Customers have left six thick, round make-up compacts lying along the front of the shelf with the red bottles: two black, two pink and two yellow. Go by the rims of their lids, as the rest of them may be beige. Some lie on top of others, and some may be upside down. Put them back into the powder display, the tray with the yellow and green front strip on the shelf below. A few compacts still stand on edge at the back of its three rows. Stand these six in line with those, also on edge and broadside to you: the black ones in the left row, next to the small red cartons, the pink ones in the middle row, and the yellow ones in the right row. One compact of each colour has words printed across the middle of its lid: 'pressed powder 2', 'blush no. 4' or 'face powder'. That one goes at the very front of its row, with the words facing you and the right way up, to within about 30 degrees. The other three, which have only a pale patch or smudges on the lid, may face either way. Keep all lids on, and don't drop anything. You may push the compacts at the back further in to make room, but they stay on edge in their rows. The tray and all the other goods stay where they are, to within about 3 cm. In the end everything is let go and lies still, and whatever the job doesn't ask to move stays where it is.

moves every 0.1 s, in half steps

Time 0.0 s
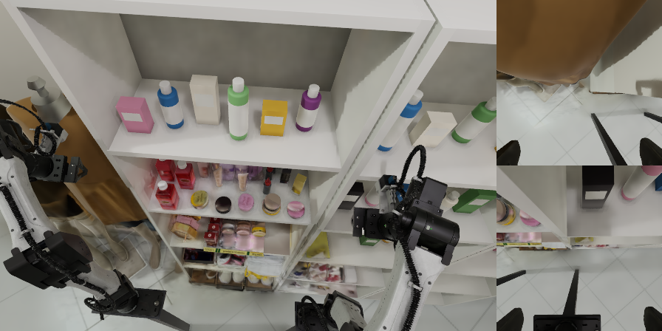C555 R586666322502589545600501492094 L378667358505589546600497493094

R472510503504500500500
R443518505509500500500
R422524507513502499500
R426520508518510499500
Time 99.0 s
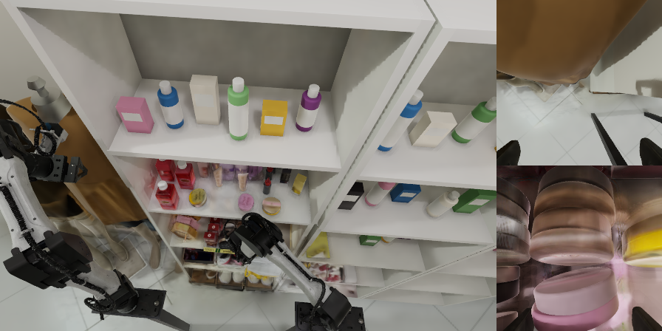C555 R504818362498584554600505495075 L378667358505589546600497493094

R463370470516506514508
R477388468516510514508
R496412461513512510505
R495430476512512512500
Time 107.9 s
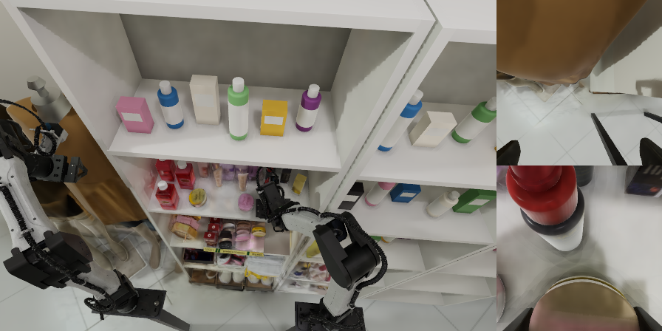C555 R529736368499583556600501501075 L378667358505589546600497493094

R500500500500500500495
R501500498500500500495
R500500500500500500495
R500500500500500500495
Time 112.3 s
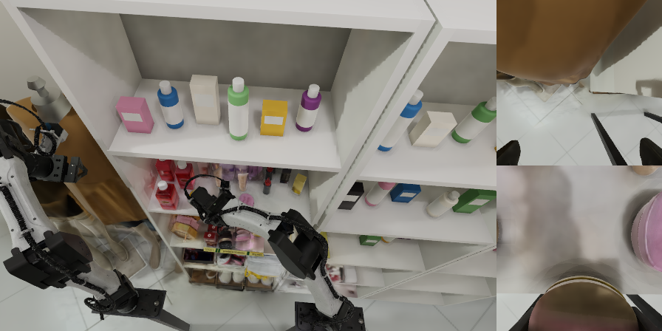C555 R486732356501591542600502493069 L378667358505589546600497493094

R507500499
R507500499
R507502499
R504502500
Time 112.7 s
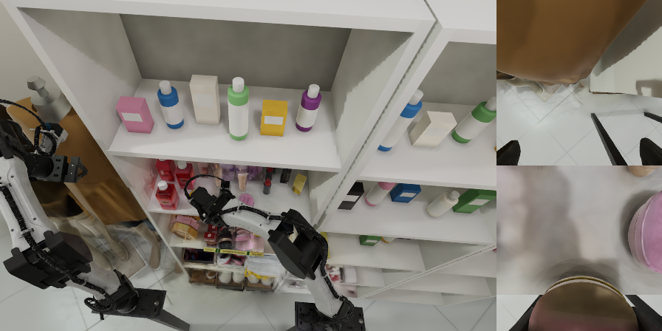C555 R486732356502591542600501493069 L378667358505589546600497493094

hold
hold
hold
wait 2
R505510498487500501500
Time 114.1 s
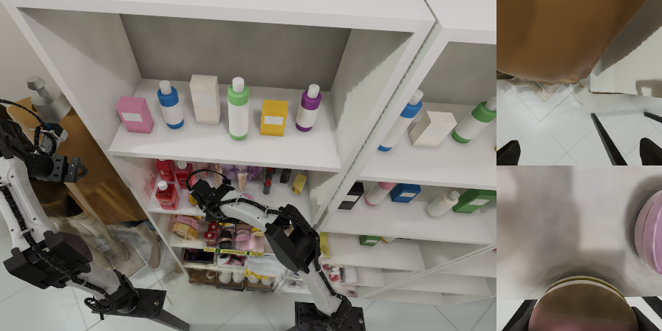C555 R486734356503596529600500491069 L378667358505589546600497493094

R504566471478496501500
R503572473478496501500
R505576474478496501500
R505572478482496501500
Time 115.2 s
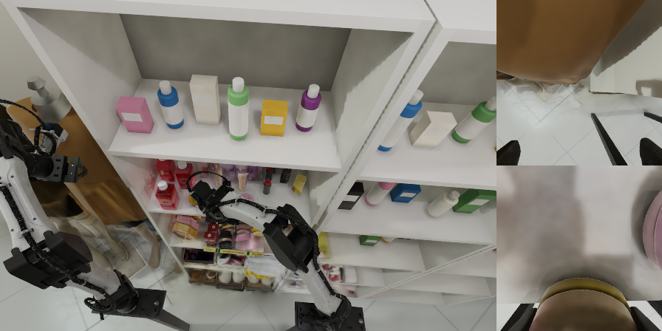C555 R486737355502596528600500491069 L378667358505589546600497493094

R495588454486494502500
R496582450488496503500
R496584432495496502500
R496584417499496502500
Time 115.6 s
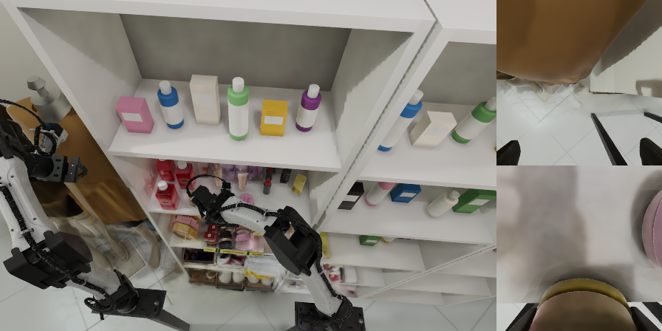C555 R486737355502593537600502492069 L378667358505589546600497493094

R494590392506498501500
R493594374510498498500
R495562405513502501500
R497538468525506507500
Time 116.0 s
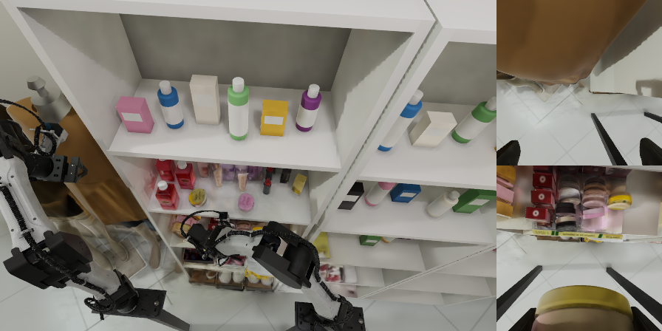C555 R487751334506593537600494498069 L378667358505589546600497493094

R510540507532508508500
R537558515533508500500
R532550512527506499500
R533552510531502499500
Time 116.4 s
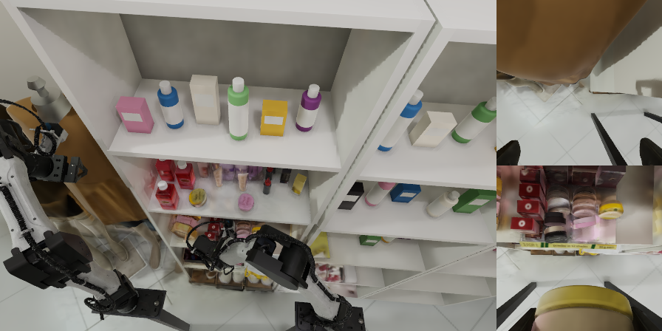C555 R493760334510587548599491495069 L378667358505589546600497493094

R531550514539500500500
R527542512535500500500
R534546513538500499500
R536546518541500501500
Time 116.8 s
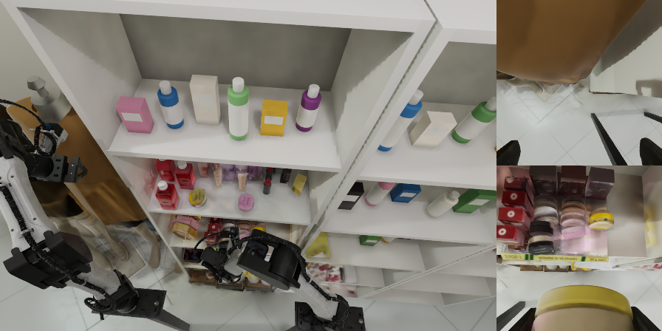C555 R500769335513579560599488494069 L378667358505589546600497493094

R529536518539498502500
R534540517537498501500
R535540520539498502500
R529532519534496502500
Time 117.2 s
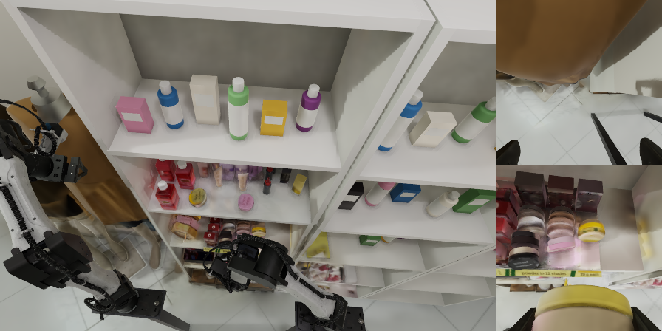C555 R507778336516569571599486492069 L378667358505589546600497493094

R536538523525498503500
R535538529517498506500
R538546537514500508500
R540538533510500507500
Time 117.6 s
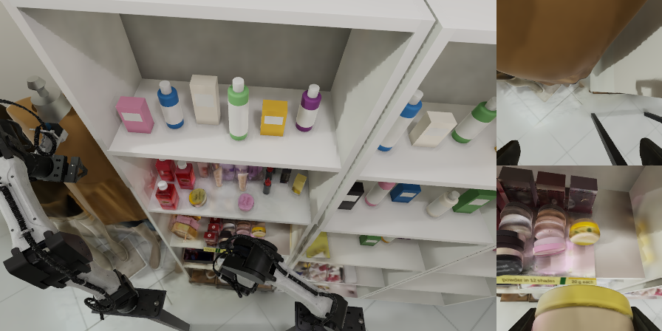C555 R512786337515564575599486493069 L378667358505589546600497493094

R533536543508500506500
R520538553507498508500
R515548564507496508500
R504532550505494509500
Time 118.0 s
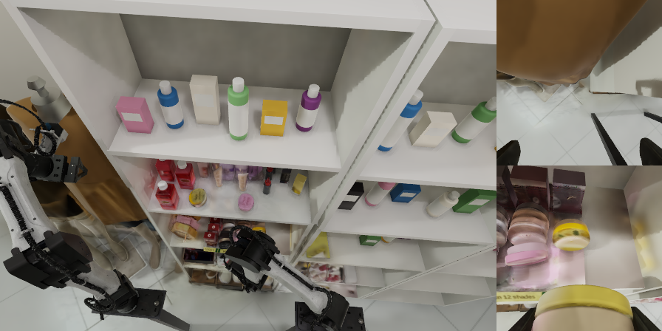C555 R520796345518563576598485489069 L378667358505589546600497493094

R496528553505492509500
R490528561505492509500
R489538572505492509500
R500530557503494508500
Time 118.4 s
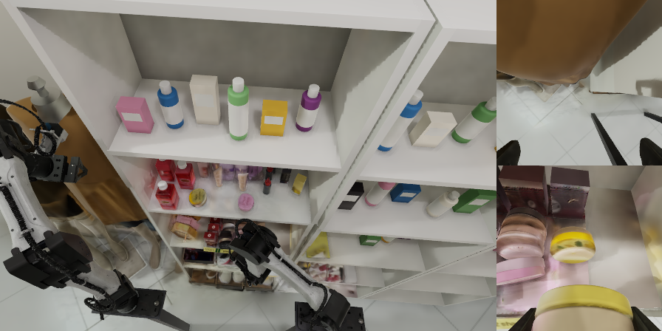C555 R521802352517562577599487489069 L378667358505589546600497493094

R501524547502492505500
R494518541502490505500
R490516542503492508500
R493512539503494508500
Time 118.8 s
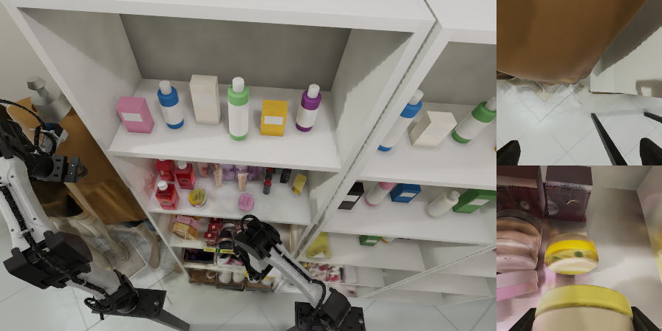C555 R522808359516562577599486490069 L378667358505589546600497493094

R495508531501494507500
R495506526502494505500
R494506524502494505500
R496506523504494506500
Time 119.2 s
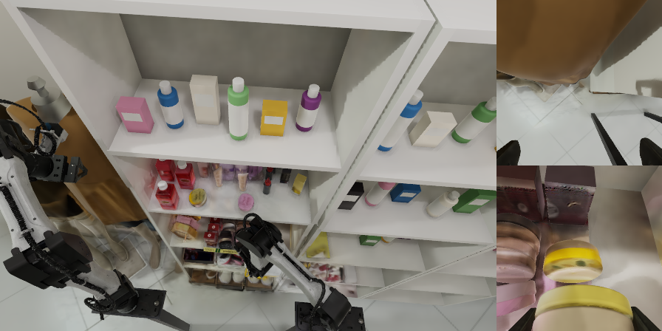C555 R522810362516562576599486491069 L378667358505589546600497493094

R497506521504494506500
R499504522503496508500
R495500520503496508500
R492494518503496508500
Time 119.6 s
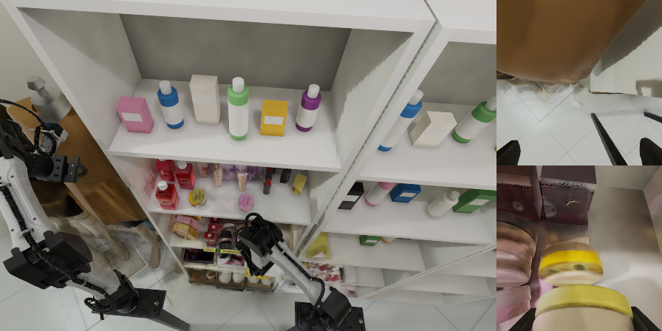C555 R523812364516563576599486491069 L378667358505589546600497493094

R492492514503496508500
R493492510504496506500
R494492508504496506500
R494492508504496506500
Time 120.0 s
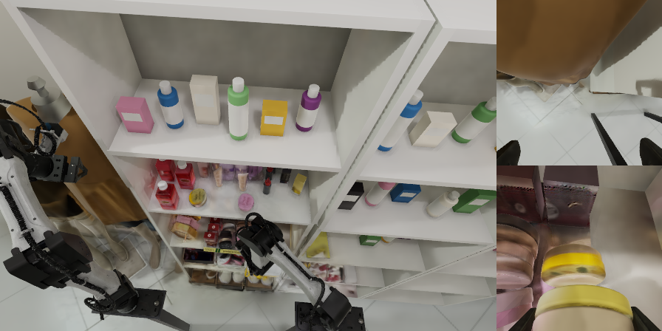C555 R522812364515563577599487492069 L378667358505589546600497493094

R496494509504496506500
R498496505502498505500
hold
R502500496
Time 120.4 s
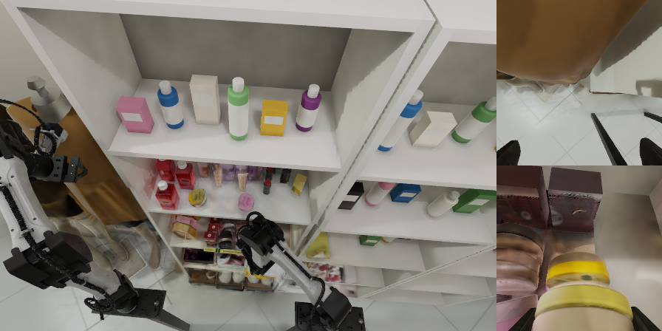C555 R522811366512562578599489493069 L378667358505589546600497493094

R502500495
hold
hold
hold
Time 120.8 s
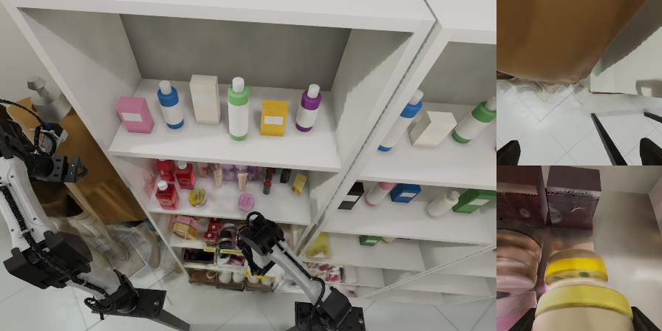C555 R522811365512562577599489493069 L378667358505589546600497493094

hold
R500504504506500501500
R503508508511500500500
R504508511513500499500
R502508514516500498500
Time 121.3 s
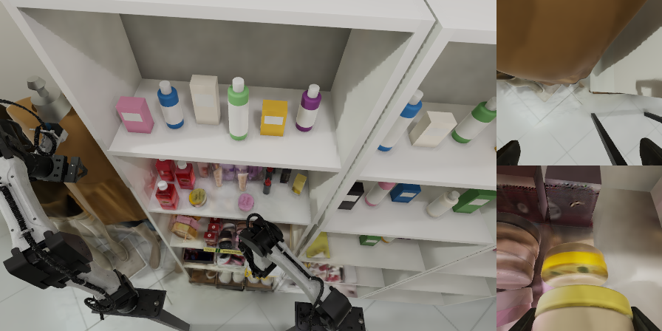C555 R523814364511561579599489494069 L378667358505589546600497493094

R501500522522500501500
R499494526522502501500
R502494525523502502500
R504496526523504502500
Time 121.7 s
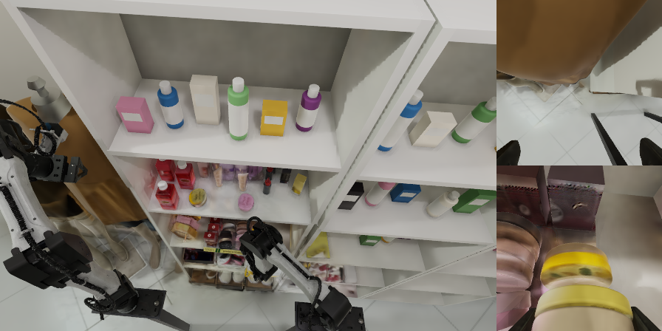C555 R523816366509555583599491495069 L378667358505589546600497493094

R502494525522504501500
R504496521522504501500
R504496520523504502500
R503496519522504501500
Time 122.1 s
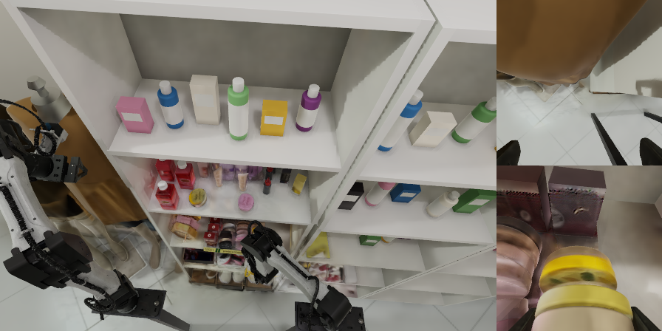C555 R523818367508549587600492495069 L378667358505589546600497493094

R504498515517504501500
R502498516513504501500
R499496517510504502500
R500496515508506501500
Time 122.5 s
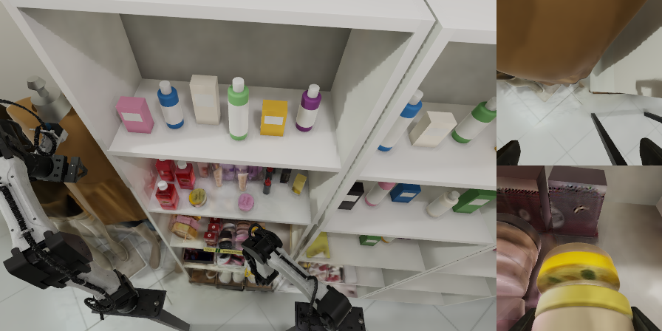C555 R523819368507546589600492496069 L378667358505589546600497493094

R501498512506506501500
R504498511506506501500
R505498509504504500500
R506498507504504500500
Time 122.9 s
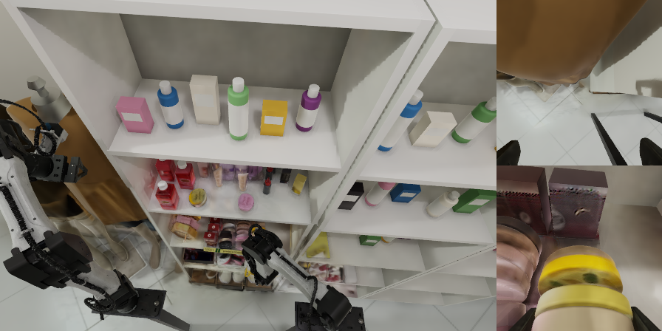C555 R522820369508545589600493495069 L378667358505589546600497493094

R506498505
R504498506
R506498507
R505498504
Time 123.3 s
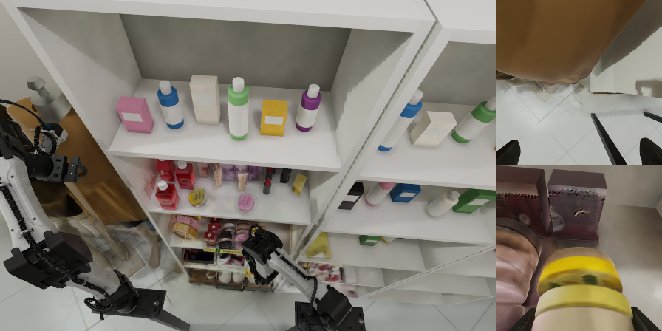C555 R523820369508544590600493495069 L378667358505589546600497493094

R505498502
hold
hold
hold
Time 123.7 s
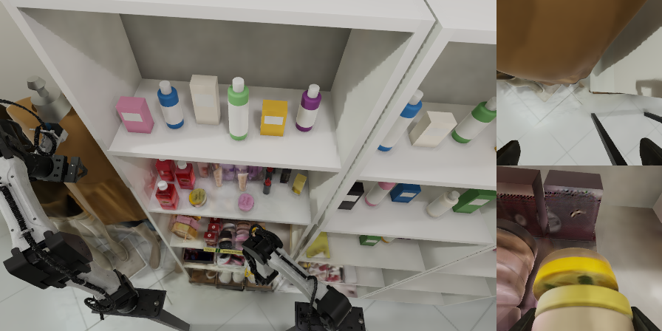C555 R523820369509543590600493493069 L378667358505589546600497493094

hold
hold
R489490506502500501514
R481484509503498503509
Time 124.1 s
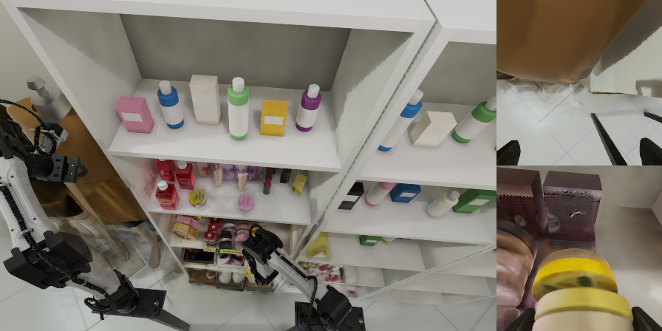C555 R523819369510543590599492493077 L378667358505589546600497493094

R473468507505498504500
R464454506506496507500
R466440493504496506500
R461424485506496507500
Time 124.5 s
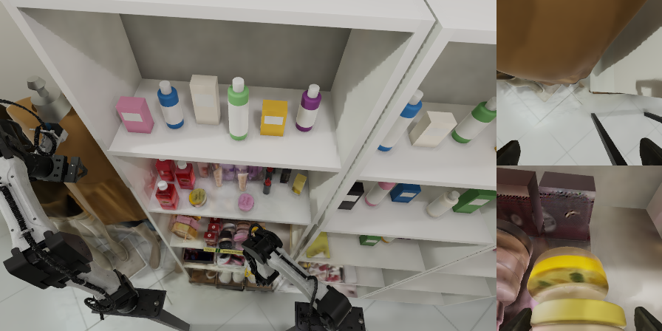C555 R525817367511544589599490493079 L378667358505589546600497493094

R457402469507496510500
R458390457508498512500
R463408475509500515500
R468438494509502515500
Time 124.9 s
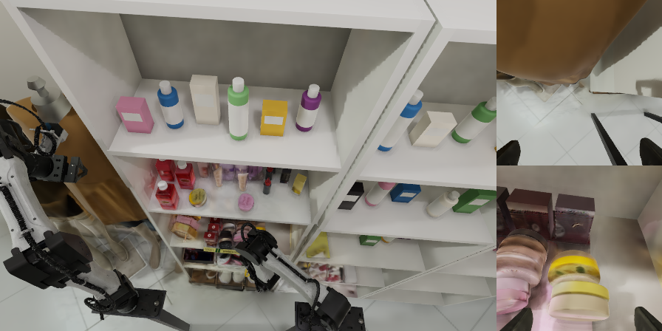C555 R522806360509543590599489495079 L378667358505589546600497493094

R474466508507502514500
R479474508504502511500
R479476508504502511500
R479476508504500511500
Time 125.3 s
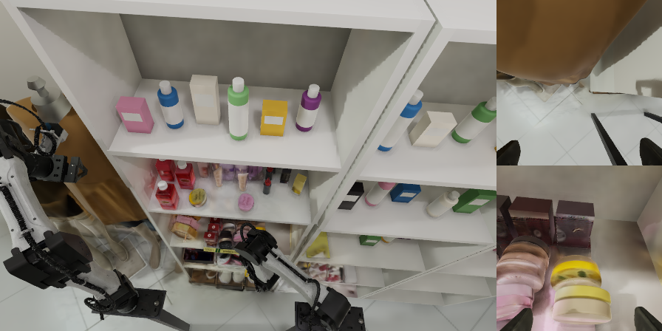C555 R522805361509542590599492494079 L378667358505589546600497493094

R480478506503500508500
R483484503502498505500
R489492500
R497502497
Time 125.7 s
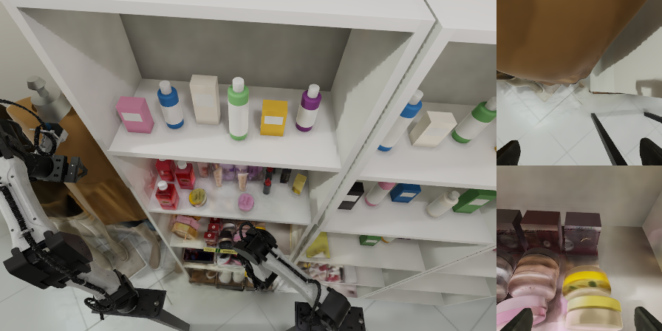C555 R519802362508540591600496494079 L378667358505589546600497493094

R502504496
R501504498
R501504498
R501504498
R501504498
R501504498
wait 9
R495478458498500499510
R490454421498500499510
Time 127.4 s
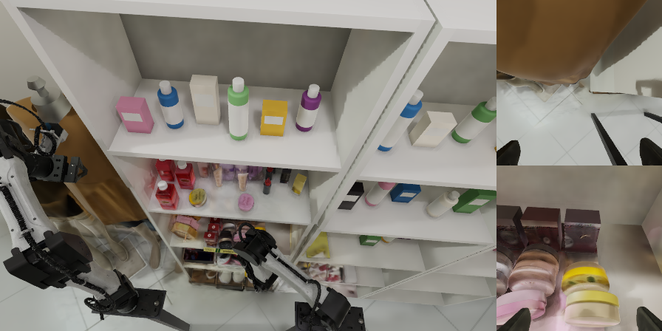C555 R519802358507542591600494496085 L378667358505589546600497493094

R482426395495512502506
R475406401495526511500
R478388427493540515500
R495384438491548511500
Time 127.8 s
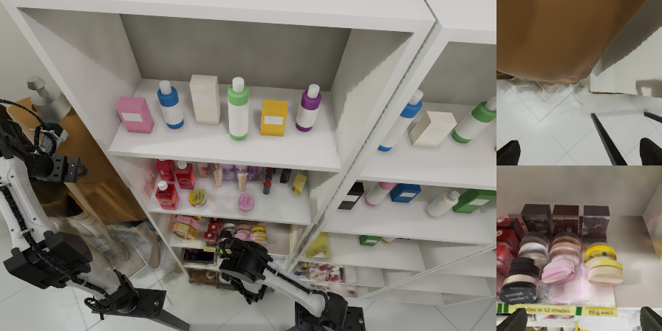C555 R508786342505547588600502493088 L378667358505589546600497493094

R516382459486550502500
R532382473480550495500
R534372487480548491500
R526358496477548492500
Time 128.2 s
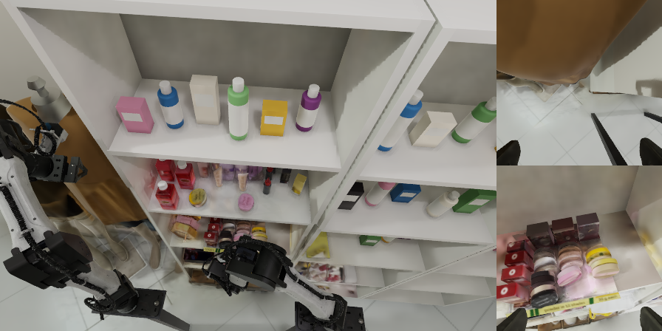C555 R504767340518555582596509473088 L378667358505589546600497493094

R522356495475544491500
R528362491472542489500
R539368487472540485500
R541366488470540484500
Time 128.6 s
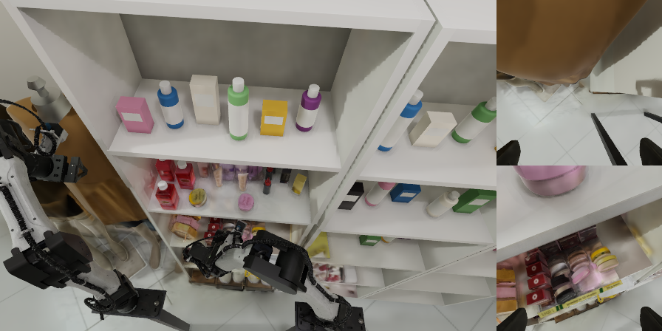C555 R497745341527564572589512456088 L378667358505589546600497493094

R535368496470540484500
R533372504470538484500
R541406530472534483500
R551446547473530481500
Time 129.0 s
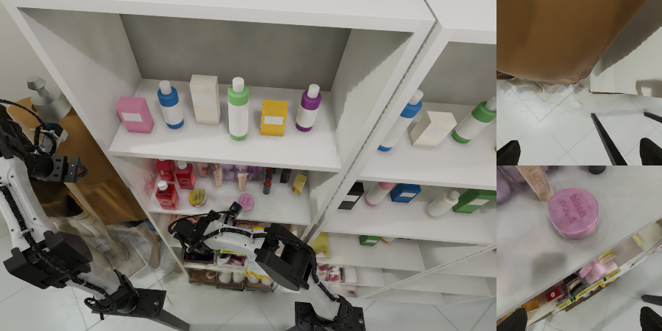C555 R493725347533572562580513442088 L378667358505589546600497493094

R555484553474526480500
R551510534476520476500
R543520526479510478500
R536520523483504479500
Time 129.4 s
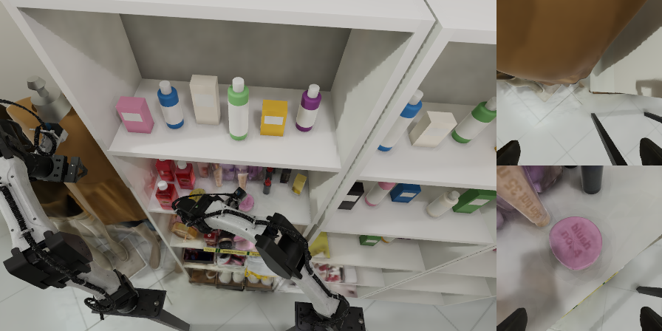C555 R495724355539575554574509434088 L378667358505589546600497493094

R530516527487502481500
R530516531489502482500
R531516527489500482500
R530516520489500482500
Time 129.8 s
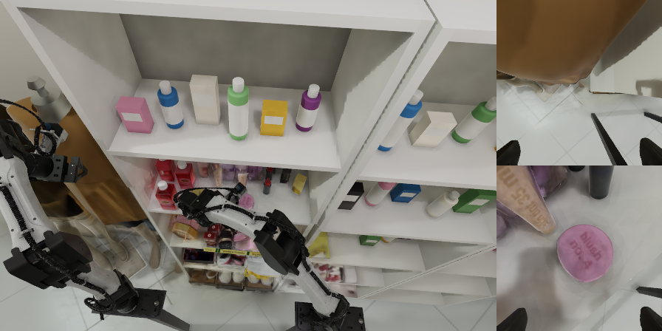C555 R496724360540575553574508433088 L378667358505589546600497493094

R528516517490500482500
R525516518490500482500
R527516519490500482500
R526516520492500483500
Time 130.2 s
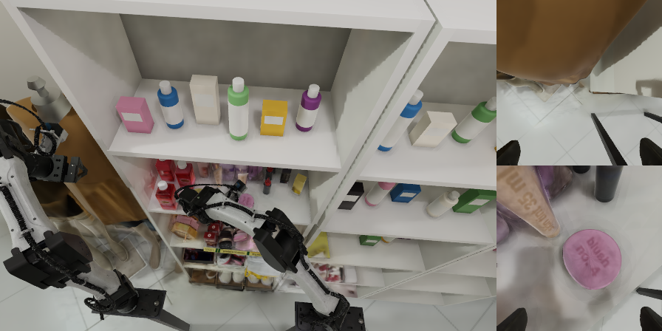C555 R496725362540575552574507433088 L378667358505589546600497493094

R527514514492500483500
R527514508491500485500
R524512506491500485500
R524512504493500486500
